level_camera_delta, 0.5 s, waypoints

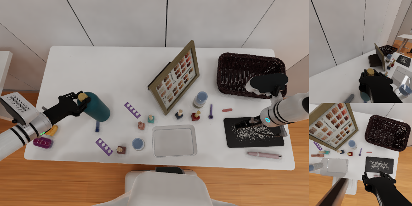R 305 649 125, -1 100 4, 99 0 16, 62. L -267 594 214, 53 51 68, 79 0 -61, 30. Camera 850, -3 95 31, 100 3 0

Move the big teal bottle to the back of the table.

R500500500 L395499657501442501470
